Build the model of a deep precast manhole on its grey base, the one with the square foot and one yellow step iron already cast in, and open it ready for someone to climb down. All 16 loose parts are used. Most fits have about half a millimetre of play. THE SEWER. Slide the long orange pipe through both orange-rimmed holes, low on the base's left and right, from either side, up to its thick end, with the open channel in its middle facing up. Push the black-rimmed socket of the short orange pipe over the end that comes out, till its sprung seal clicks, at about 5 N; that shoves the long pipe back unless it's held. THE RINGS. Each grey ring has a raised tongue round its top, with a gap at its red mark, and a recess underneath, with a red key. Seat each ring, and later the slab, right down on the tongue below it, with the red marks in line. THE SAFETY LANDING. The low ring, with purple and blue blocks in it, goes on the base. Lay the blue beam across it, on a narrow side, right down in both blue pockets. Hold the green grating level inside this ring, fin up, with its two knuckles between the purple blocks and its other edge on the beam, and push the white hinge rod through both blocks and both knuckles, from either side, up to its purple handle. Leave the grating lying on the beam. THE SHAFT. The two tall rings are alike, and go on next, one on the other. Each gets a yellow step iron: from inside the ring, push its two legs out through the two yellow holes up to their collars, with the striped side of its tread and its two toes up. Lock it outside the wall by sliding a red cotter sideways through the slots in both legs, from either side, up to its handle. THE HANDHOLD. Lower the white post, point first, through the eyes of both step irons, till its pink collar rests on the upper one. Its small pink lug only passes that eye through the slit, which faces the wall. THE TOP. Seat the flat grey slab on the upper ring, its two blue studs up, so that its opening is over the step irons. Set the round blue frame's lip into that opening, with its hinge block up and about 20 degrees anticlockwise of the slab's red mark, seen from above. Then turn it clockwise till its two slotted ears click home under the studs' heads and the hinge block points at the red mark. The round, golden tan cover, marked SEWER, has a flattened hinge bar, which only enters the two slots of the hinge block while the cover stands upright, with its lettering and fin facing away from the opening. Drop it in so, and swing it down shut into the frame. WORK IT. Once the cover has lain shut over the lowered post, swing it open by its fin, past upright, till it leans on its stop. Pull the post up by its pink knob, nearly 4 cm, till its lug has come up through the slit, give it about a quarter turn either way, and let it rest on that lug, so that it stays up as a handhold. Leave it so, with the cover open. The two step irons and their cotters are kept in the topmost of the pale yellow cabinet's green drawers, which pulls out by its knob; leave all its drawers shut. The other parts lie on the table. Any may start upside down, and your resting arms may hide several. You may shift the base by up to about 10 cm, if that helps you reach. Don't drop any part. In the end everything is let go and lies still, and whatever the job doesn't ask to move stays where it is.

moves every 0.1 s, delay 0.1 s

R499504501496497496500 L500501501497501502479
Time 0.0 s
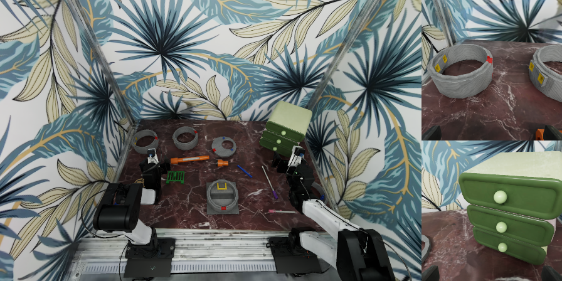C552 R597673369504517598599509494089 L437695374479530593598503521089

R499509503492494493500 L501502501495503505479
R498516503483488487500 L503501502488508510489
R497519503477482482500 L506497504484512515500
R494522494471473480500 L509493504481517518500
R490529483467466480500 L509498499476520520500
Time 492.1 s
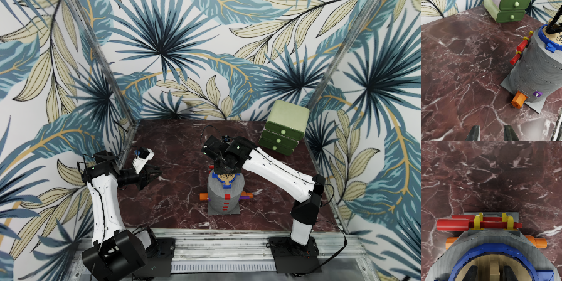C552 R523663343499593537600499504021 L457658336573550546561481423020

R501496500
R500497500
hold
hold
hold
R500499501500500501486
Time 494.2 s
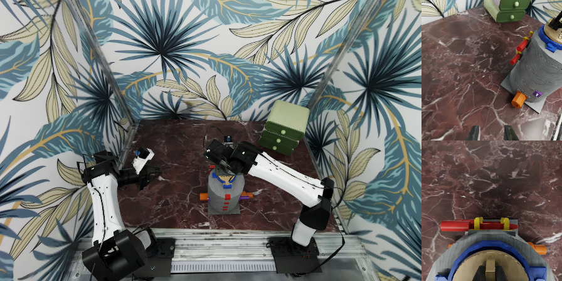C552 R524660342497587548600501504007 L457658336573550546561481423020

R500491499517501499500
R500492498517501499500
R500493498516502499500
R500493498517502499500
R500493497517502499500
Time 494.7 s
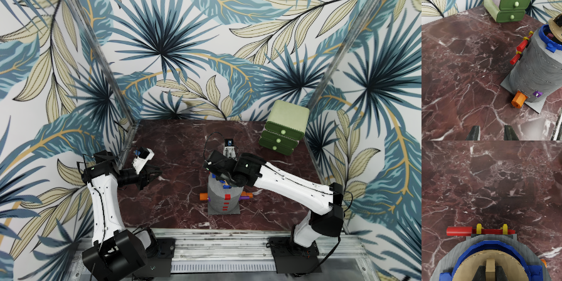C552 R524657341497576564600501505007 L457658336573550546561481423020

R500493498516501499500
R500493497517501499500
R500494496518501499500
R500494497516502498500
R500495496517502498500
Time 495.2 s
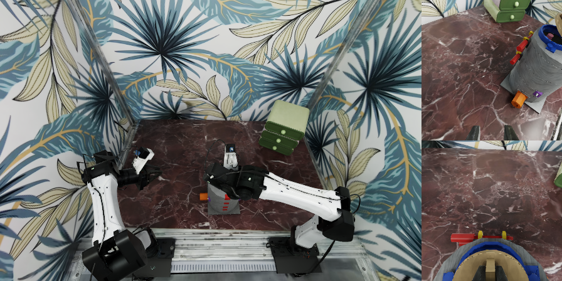C552 R524654339496562578600501505007 L457658336573550546561481423020

R500495496518502498500
R500495496517502499500
R500495495514502499500
R499496495513501498500
R499496495511501498500
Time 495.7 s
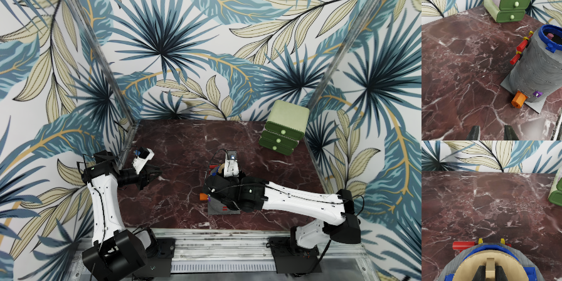C552 R524652337496548588600500504007 L457658336573550546561481423020

R499496494508501498500
R499495493505501498500
R499496493504501498500
R499496492503500498500
R499495490
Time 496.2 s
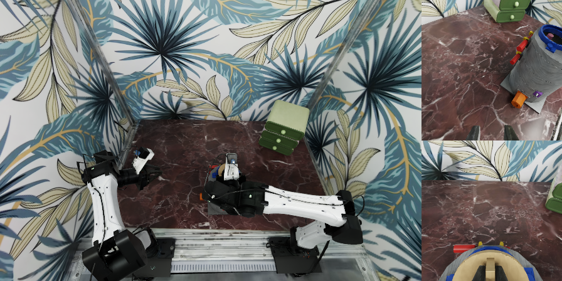C552 R524650336497541591600500503007 L457658336573550546561481423020

R498495490
R498495489
R499495489
R499496490
R498497490
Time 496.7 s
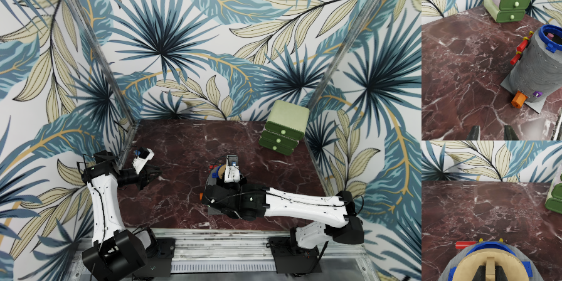C552 R524648333496541591600501504007 L457658336573550546561481423020

R498498490
R498498491
R498500490502501497500
R498500490502501497500
R497501490502500497500
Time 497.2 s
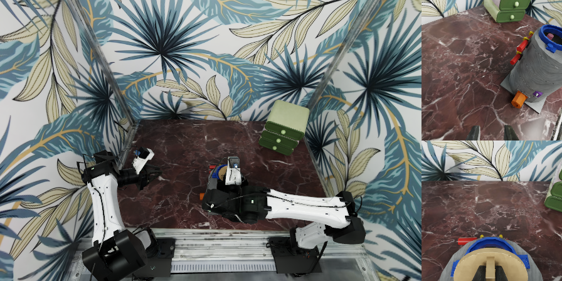C552 R525647330496541591600502503007 L457658336573550546561481423020

R498501490501500497500
R497502489501500497500
R497502489501500496500
R497503489502500496500
R497504489502500497500
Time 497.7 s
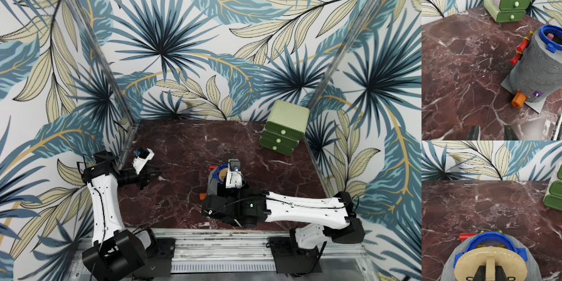C552 R525646327496541591600502503007 L457658336573550546561481423020

R497504489501500497500
R497505489501500497500
R497506489501500496500
R497506489501500496500
R496507488500499496500
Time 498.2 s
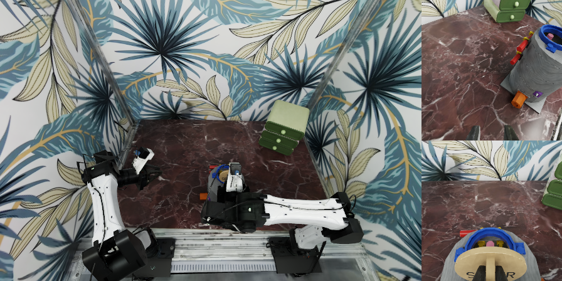C552 R525646324497540592600502502007 L457658336573550546561481423020

R496507488500499496500
R496508489500499497500
R496509489500499496500
R496509488500500497500
R496510489500499496500
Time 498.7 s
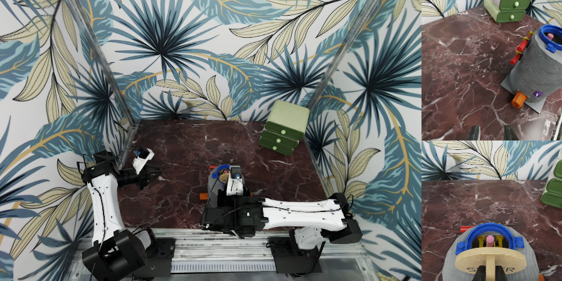C552 R525646322497540592600502503007 L457658336573550546561481423020

R496511489500499496500
R496512488499500497500
R496512489500500496500
R496513488500499496500
R496514488499499496500
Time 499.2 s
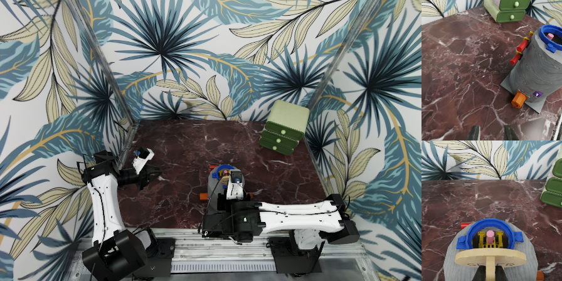C552 R525647319497539592600502502007 L457658336573550546561481423020

R496514489498499496500
R497513491499499495500
R497512493499499495500
R497512494499499495500
R497512494499499495500
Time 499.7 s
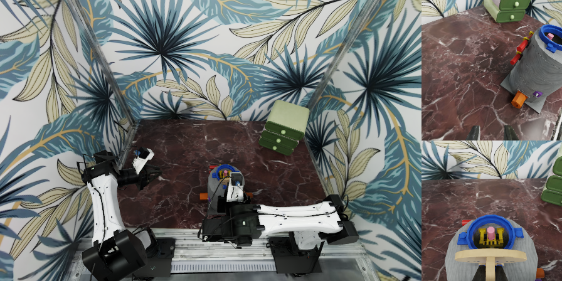C552 R525648318496539592600503502007 L457658336573550546561481423020

R497512494499499495500
R497511495499500496500
R498510497498500497500
R499509498497501499500
R500500500500500500500
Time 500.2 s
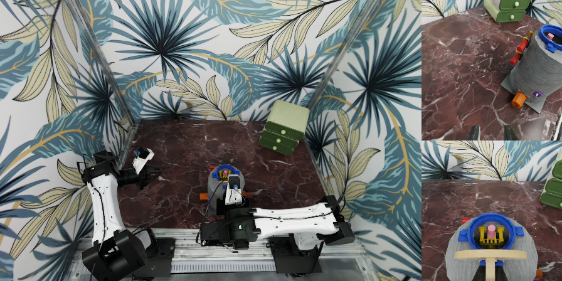C552 R524649316497537593600500504007 L457658336573550546561481423020

hold
hold
hold
R500501500499500500518
R500501500500500500518
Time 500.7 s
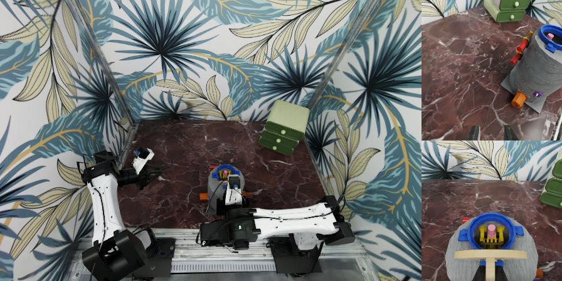C552 R524649316497538592600500503010 L457658336573550546561481423020

R500497501501500500510
R501493502503500501500
R501493503503500501500
R501493503503500501500
R501493503503500501500
R501493502503500501500
R501494502503500501500
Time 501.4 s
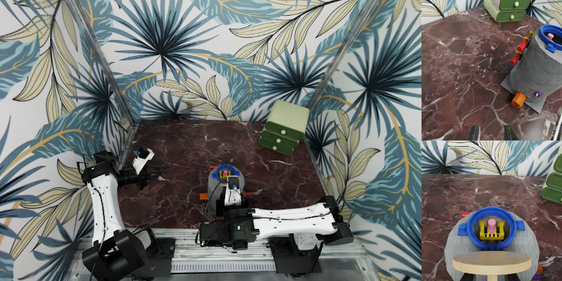C552 R524651316497540592600500503024 L457658336573550546561481423020

R501494502
R501496501
R501497501
R501498500
R501498500
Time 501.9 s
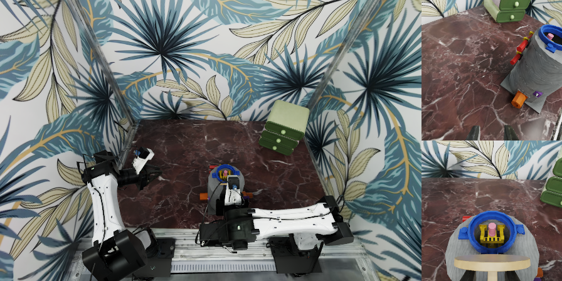C552 R524650316497538593600500503024 L457658336573550546561481423020

hold
hold
hold
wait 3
R500504495
R501508489
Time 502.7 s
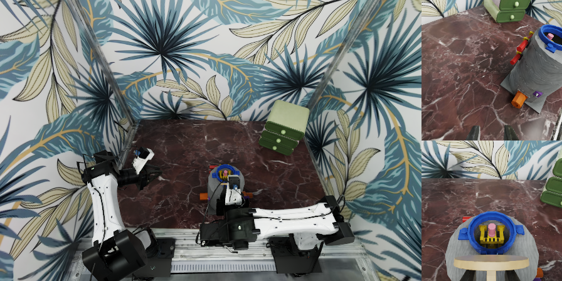C552 R524649316497538593600500503024 L457658336573550546561481423020

R500511485
R500513484
R499515487500500497500
R499514492500501496500
R500514492499501496500
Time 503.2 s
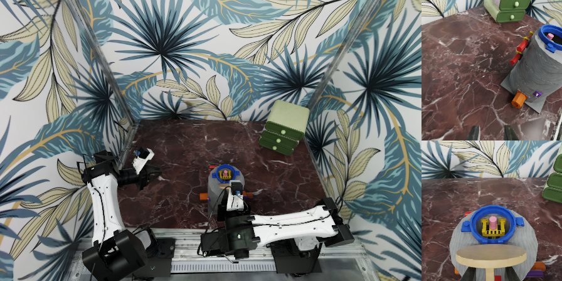C552 R524650312495537593600504504024 L457658336573550546561481423020

R501514492499500495500
R501515490499500494500
R502516490499500493500
R504516491499500491500
R506514494499500490500
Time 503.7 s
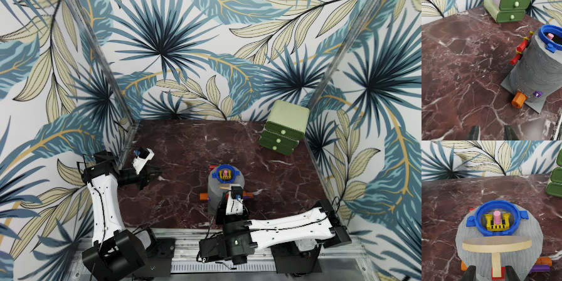C552 R523651309493537593600509504024 L457658336573550546561481423020

R507513496499500489500
R508512497499500488500
R508512497500500488500
R508512497500500488500
R507512497499500488500
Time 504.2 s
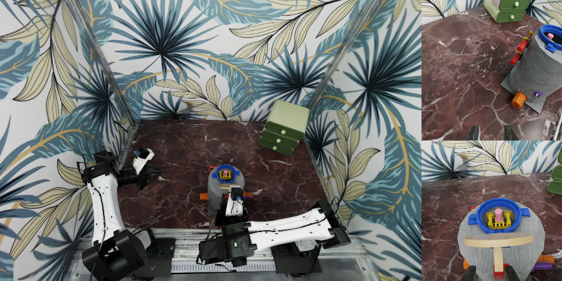C552 R523652309493537593599510504024 L457658336573550546561481423020

R507510498499500489500
R508506499500500490500
R509502500500500491500
R509499500500500492500
R508498501501500493500
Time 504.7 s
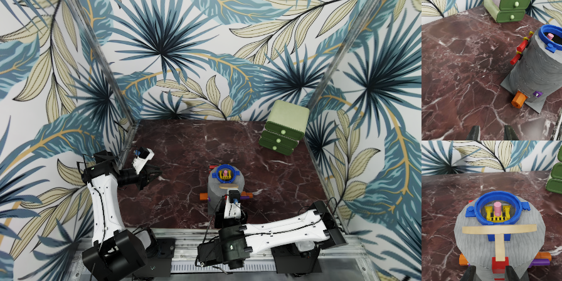C552 R522655308494538592600506504024 L457658336573550546561481423020

R508497501501500493500
R508497501501500493500
R508497501501500493500
R508497501501500493500
R508497501501500493500
R508496501501500493500
R508496501501500493500
R508496502501500493500
R508496501501500493500
R508496501501500493500
R508496501501500493500
R508496502502500493500
R509496502502500493500
R509497501502500493500
R511496499496499495500
R513495496491499498500
R512491488481496504500
R511485482472493511500
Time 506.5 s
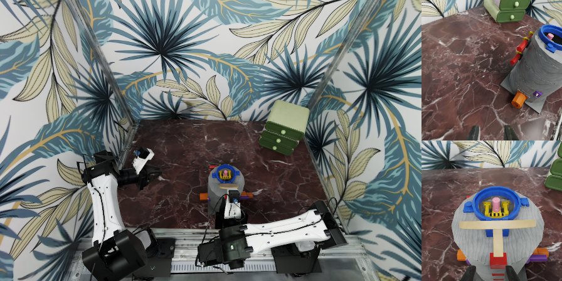C552 R523656307495543590600505504024 L457658336573550546561481423020

R502476473465487520500
R491471467461482527500
R474464475465483535500
R457457485470487542500
R447450510479497547500
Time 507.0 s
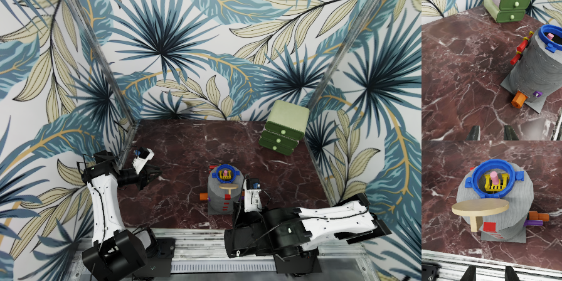C552 R531645300475571565596524511024 L457658336573550546561481423020

R443444530486506549500
R447434549493513551500
R451423560499517554500
R460419566504518552500
R467419568507518549500
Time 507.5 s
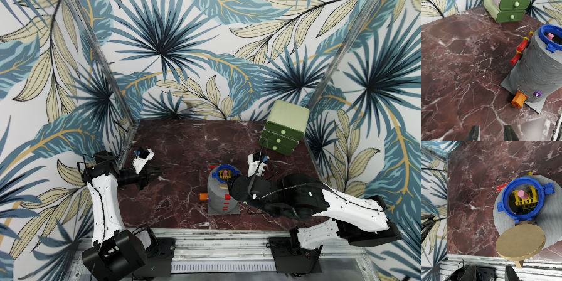C552 R524631316458567561580559490024 L457658336573550546561481423020

R472438559509513536500
R474455550509508525500
R475489534507500505500
R474514524505493490500
R479532515502488479500
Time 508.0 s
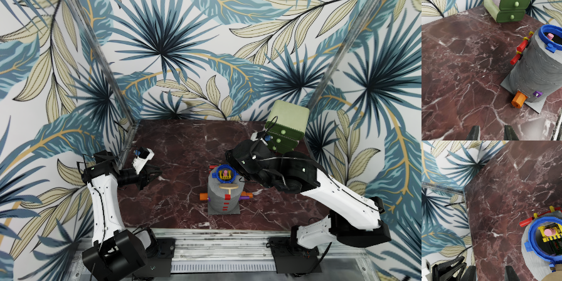C552 R523626334463561569571567478024 L457658336573550546561481423020

R485541510499485473500
R492543506497483470500
R497545505495482468500
R497541507495483473500
R496538509495484479500
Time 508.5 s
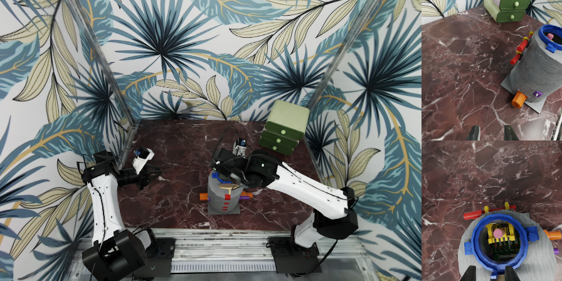C552 R525649332491583556598517490024 L457658336573550546561481423020

R492526513498488490500
R487519515501492498500
R481510516503495506500
R476505516505497510500
R474501516505498512500
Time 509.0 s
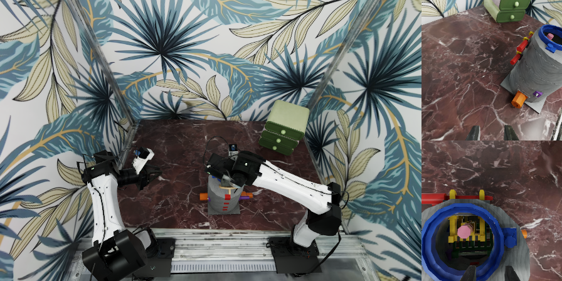C552 R531660332507587548600490502024 L457658336573550546561481423020

R473499516506499514500
R473498516506500514500
R473498516506500514500
R473498516506500514500
R473497515506500514500
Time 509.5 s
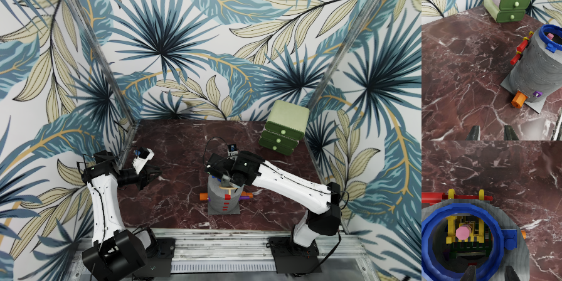C552 R531661333507588548599490503024 L457658336573550546561481423020

R474496513506500514500
R476494512506500513500
R479494510505501511500
R483493509505501510500
R486494507504501508500
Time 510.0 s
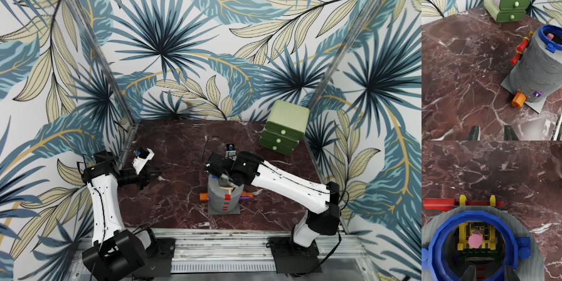C552 R527661334503587549600495504024 L457658336573550546561481423020

R489494505503501506500
R494496503502501504500
R497496502
R499497502
R500497501
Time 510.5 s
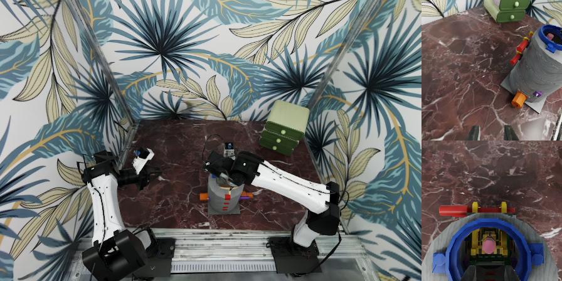C552 R524661336498586551600500503024 L457658336573550546561481423020

R500497500
R500498500
hold
hold
hold
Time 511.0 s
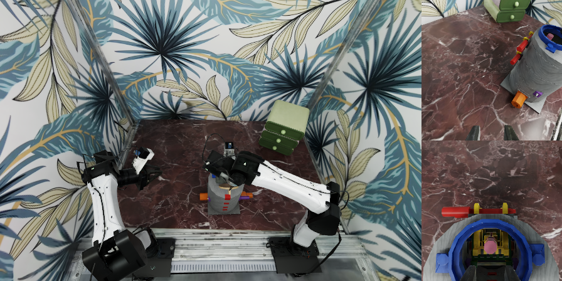C552 R524660336497585552600501503024 L457658336573550546561481423020

R501504502
R501507504
R500509505
R500510504
R500511503
R500513503
R500514503
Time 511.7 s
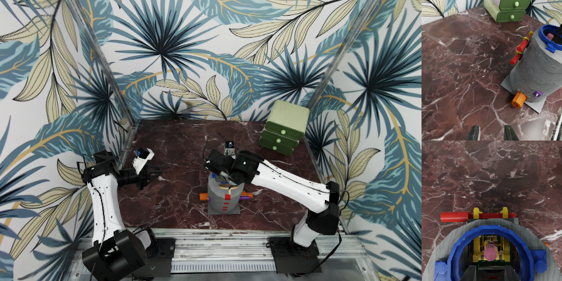C552 R524661338497585552600502501024 L457658336573550546561481423020

R500514503
R499510502
R499507501
R499506500
R500506499499497499500
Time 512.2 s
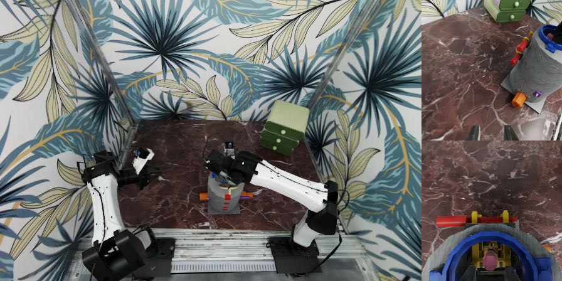C552 R524663339498585553600502501024 L457658336573550546561481423020

R500507499499497499500
R500507499499498498500
R500504498
hold
hold
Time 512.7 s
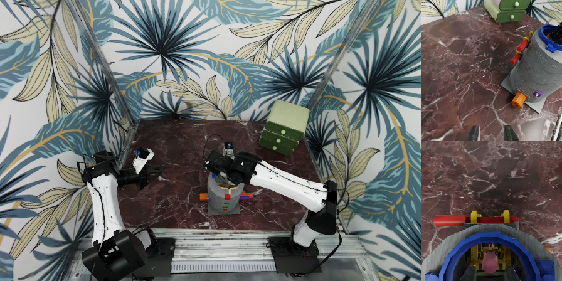C552 R524665339498585552600501502024 L457658336573550546561481423020

R501504501
R501506503
R500507504
R499506505
R499507505
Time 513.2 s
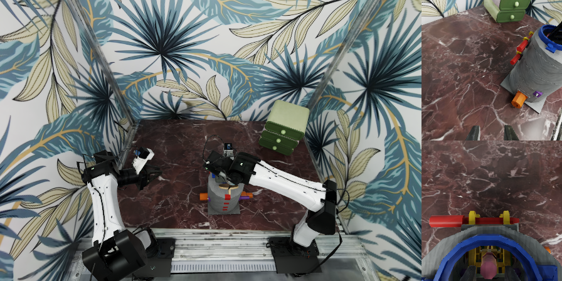C552 R524666340498586552600500503024 L457658336573550546561481423020

R499508504
R499505503
R498502502
R498500501
hold
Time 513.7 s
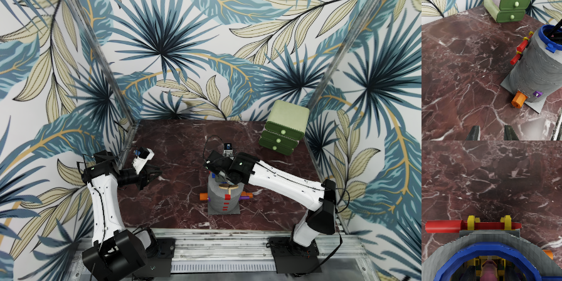C552 R524668341498585552600501503024 L457658336573550546561481423020

hold
hold
R500501500500500500486
R500501500500500500486
R500501500500500500492
hold
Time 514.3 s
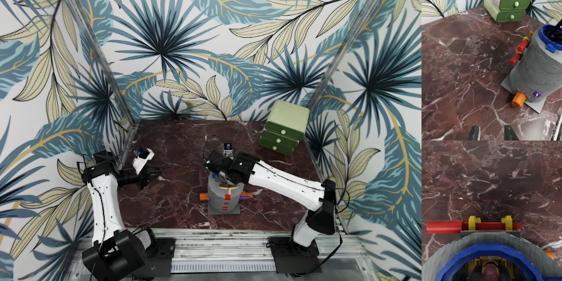C552 R524668341498585552600501503013 L457658336573550546561481423020

hold
hold
R500501500500500500507
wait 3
R500498500
R500495500
R500494500
R500491500
R500488500
R500487500
R500487500
R500488500
R500487501
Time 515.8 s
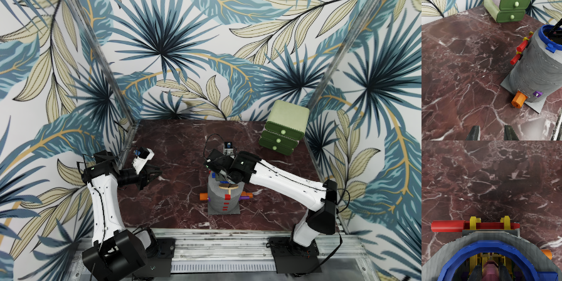C552 R524666341497585552600502503013 L457658336573550546561481423020

R500487500
R499491500
R499495500
R500498501
hold
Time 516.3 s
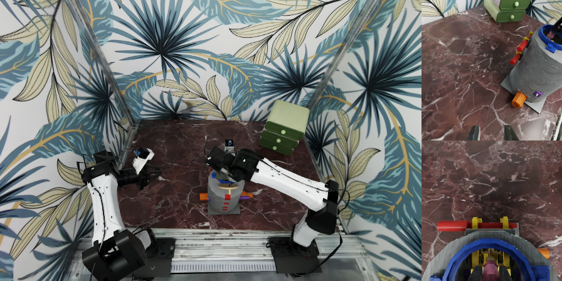C552 R524662341497585552600502503013 L457658336573550546561481423020

R499498501
R499498501
R499498500
hold
hold
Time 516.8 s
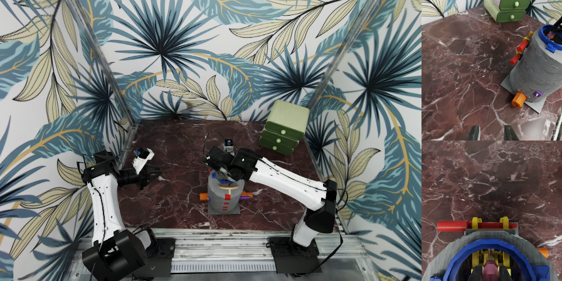C552 R524662341498585552600501503013 L457658336573550546561481423020

hold
R500496501
R500493501
R500490500
R501490500
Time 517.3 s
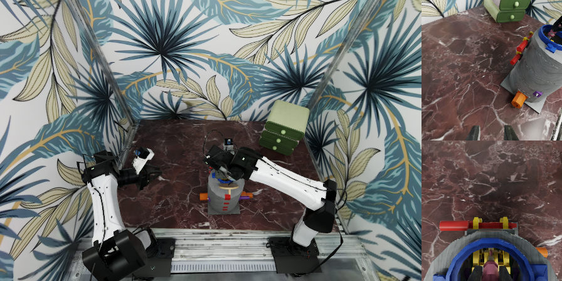C552 R524661341498585552600501503013 L457658336573550546561481423020

R501492500
R501495500
R500498500500494500500
R500500500500488500500
R500500500500483500500
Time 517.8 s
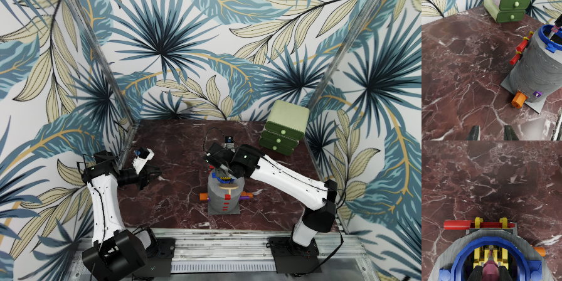C552 R524658341497586552600501505013 L457658336573550546561481423020

R500497499501480501500
R500493498501478502500
R500493498502477502500
R499495498501477501500
R499496498502477501500
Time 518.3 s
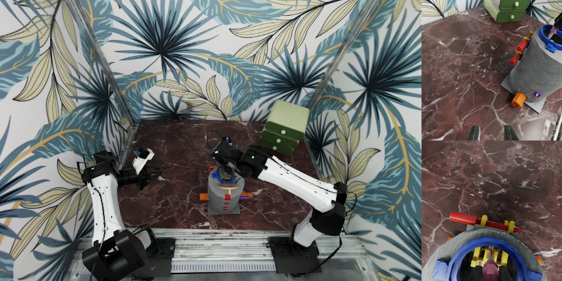C552 R524659341486586549596501527013 L457658336573550546561481423020

R499496498502477501500
R499496498502476501500
R499496498502476501500
R499496498502476501500
R499496498502476501500
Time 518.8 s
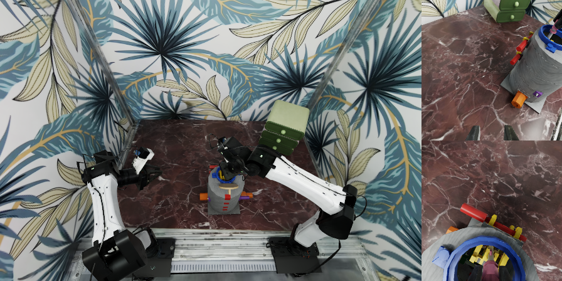C552 R523659341473586543586501551013 L457658336573550546561481423020

R499496497502477501500
R500496497503477501500
R500496497503476502500
R500496497503476502500
R500496497503476502500
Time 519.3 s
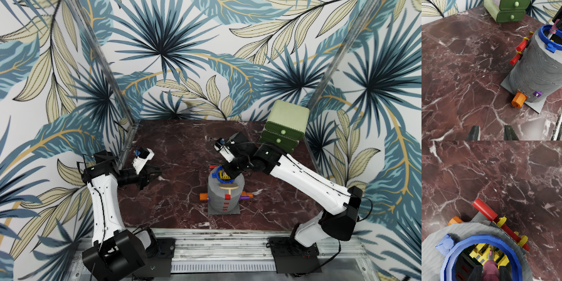C552 R523659341463587534570502571013 L457658336573550546561481423020

R500496497503476501500
R500496496503476501500
R500496496503477502500
R500496497503477501500
R499496497502477501500
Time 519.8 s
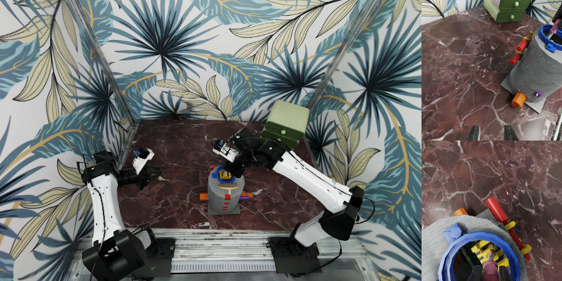C552 R523659341455586523549502587013 L457658336573550546561481423020

R499496497502476501500
R499497497502476501500
R499498497502476501500
R499498497502476501500
R500498498502477501500
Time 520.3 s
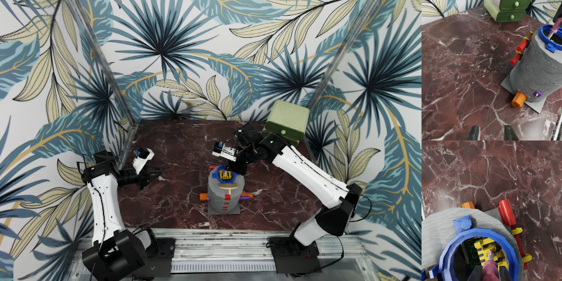C552 R523658340450586511525502597013 L457658336573550546561481423020

R500498498502477501500
R500498498502477501500
R501501498502483501500
R501504498502489501500
R501503499502494501500
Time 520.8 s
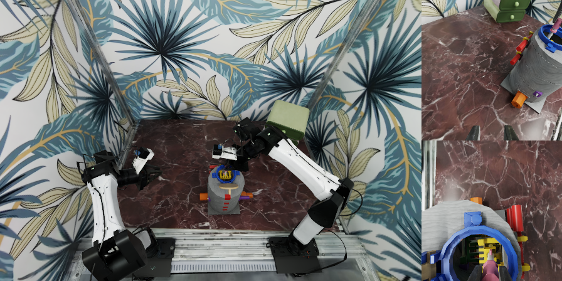C552 R523658340449586499501502600013 L457658336573550546561481423020

R501503499501496501500
R501503499
R501503500
R501503500
R500503500
